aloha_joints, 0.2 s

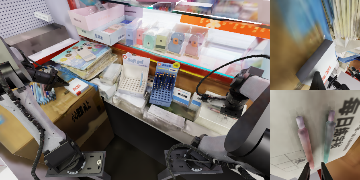R joints -40 70 41 -38 14 -97, 176 -432 152, 14 -43 -89, 78 -51 37, 21. L joints 39 122 95 -75 43 17, 356 367 158, 30 -64 -71, 33 -62 71, 0. Camera -91 10 605, 67 -2 -74, -2 -100 1
[0.677, 2.137, 1.660, -1.316, 0.757, 0.289, 0.00, -0.701, 1.214, 0.714, -0.668, 0.247, -1.687, 0.23]

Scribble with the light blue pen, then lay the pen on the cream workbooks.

[0.679, 2.163, 1.658, -1.303, 0.696, 0.284, 0.00, -0.697, 1.205, 0.713, -0.675, 0.243, -1.685, 0.24]
